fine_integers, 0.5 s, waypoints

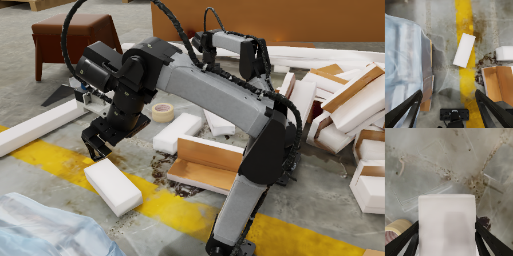R 458 -487 136, 19 -32 -93, -89 -45 -3, 83. L 279 277 310, 49 -1 -87, 2 -100 2, 93. Camera -143 626 684, 44 -72 -54, -85 -52 0
45784,-48668,13597,24843,-15322,5064,8274,27934,27737,30992,30258,363,7908,9320

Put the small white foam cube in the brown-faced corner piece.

50570,-31636,18597,30400,-6025,6668,7932,27928,27735,30993,30257,364,7906,9320
